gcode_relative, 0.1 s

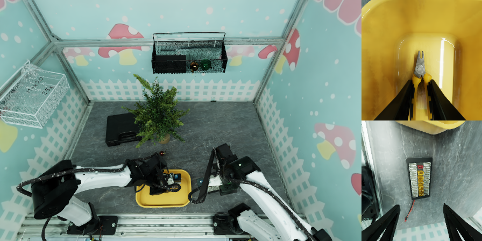R 154 -242 117, 22 4 -97, 96 19 22, 77. L 152 -4 35, 4 -49 -87, -100 -5 -2, 34. Camera -124 -66 873, 63 0 -78, 0 -100 0

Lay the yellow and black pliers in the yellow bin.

T1 G91 G1 X0.0 Y0.0 Z0.0 A0.0 B0.0 C0.0 S78.5
T2 G91 G1 X-0.7 Y1.1 Z-0.8 A0.3 B0.2 C-0.2 S50.7
